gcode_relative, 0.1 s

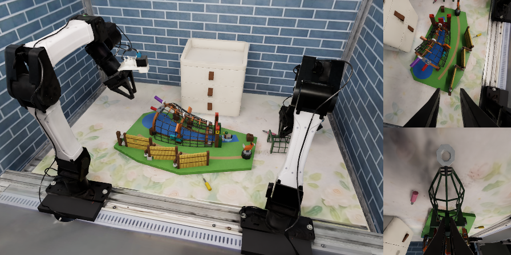R 345 -333 81, -3 25 -97, -99 -16 -1, 7. L 251 196 249, 7 -49 -87, -99 -16 1, 36. Camera -467 -153 704, 77 15 -62, 20 -98 0

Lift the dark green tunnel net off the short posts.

T1 G91 G1 X-1.1 Y0.2 Z-2.9 A0.1 B0.2 C-0.2 S0.0
T2 G91 G1 X0.0 Y0.0 Z0.0 A0.0 B0.0 C0.0 S37.0
